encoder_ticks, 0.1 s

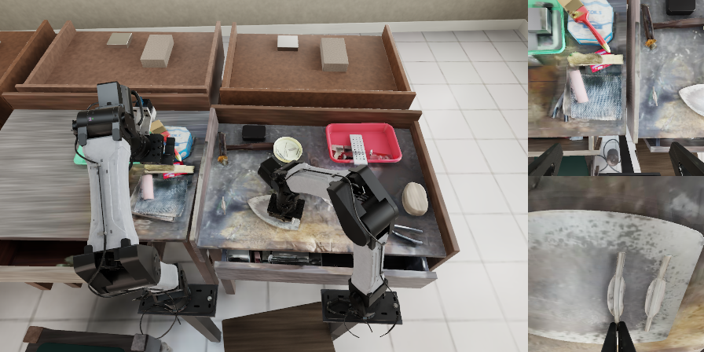R joints 40 108 67 -50 1 52, 251 -43 24, 0 -1 -100, -22 -98 1, 4. L joints 14 77 97 -84 6 12, 273 299 306, 43 0 -90, 0 -100 0, 95. Camera -194 4 917, 56 2 -83, 4 -100 0
2498,3276,2816,1482,2055,2643,4,2203,2928,3147,1091,2117,2186,95

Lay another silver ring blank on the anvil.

2498,3276,2815,1482,2055,2643,17,2203,2928,3147,1091,2117,2186,95
